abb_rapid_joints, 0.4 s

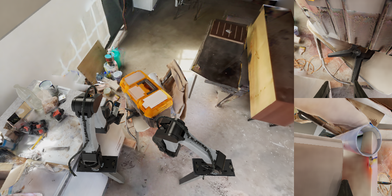R joints 65 153 41 79 67 103, 284 -73 -81, 97 -10 -21, -23 -29 -93, 0. L joints -1 126 22 63 22 14, 345 238 -63, 69 -40 -60, -46 -89 6, 36. Camera -151 34 910, 54 2 -84, 3 -100 -1
T_ROB_R: MoveAbsJ [64.5,152.8,40.9,78.6,66.9,102.8], vmax, fine, tool0;
T_ROB_R: g_MoveTo 0.0;
T_ROB_L: MoveAbsJ [-1.4,125.7,21.6,63.4,22.2,14.2], vmax, fine, tool0;
T_ROB_L: g_MoveTo 35.8;

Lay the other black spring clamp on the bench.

T_ROB_R: MoveAbsJ [65.0,151.6,41.5,86.2,68.0,104.5], vmax, fine, tool0;
T_ROB_L: MoveAbsJ [-2.3,137.5,26.1,73.8,30.7,20.1], vmax, fine, tool0;
T_ROB_L: g_MoveTo 36.3;
